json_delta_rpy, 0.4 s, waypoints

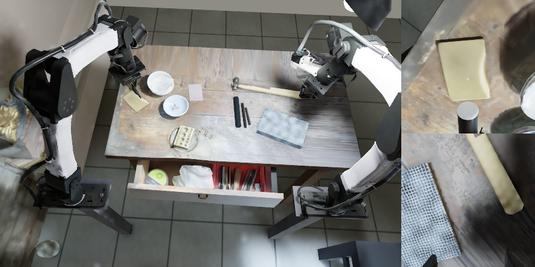R 340 -324 135, 17 23 -96, 78 -63 -1, 50. L 359 254 99, -1 1 -100, 64 -77 -2, 13. Camera -214 8 886, 45 1 -89, 3 -100 1

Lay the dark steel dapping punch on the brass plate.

{"right": {"position": {"x": -0.1, "y": 0.0, "z": -0.2}, "rotation": {"roll": 0.0, "pitch": 0.1, "yaw": 0.0}}, "left": {"position": {"x": 5.5, "y": 10.8, "z": -29.6}, "rotation": {"roll": 0.1, "pitch": 0.2, "yaw": 1.1}, "grip": 0.07}}
